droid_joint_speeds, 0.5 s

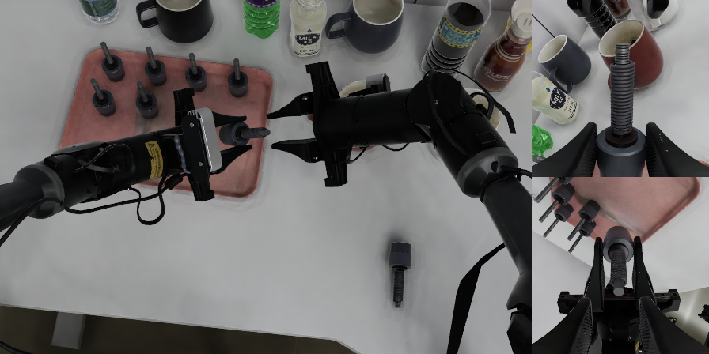R joints 20 106 -78 56 52 51, 354 -6 201, 11 76 -64, -84 -28 -47, 30. L joints -20 101 -46 58 -34 -3, 369 52 136, 51 -72 -47, -83 -28 -48, 32. Camera 21 -26 950, 34 4 -94, 12 -99 0

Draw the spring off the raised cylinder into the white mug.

[0.16, 0.17, -0.02, 0.11, -0.20, -0.07, 0.71, 0.00, 0.00, 0.00, 0.00, 0.00, 0.00, 0.82]
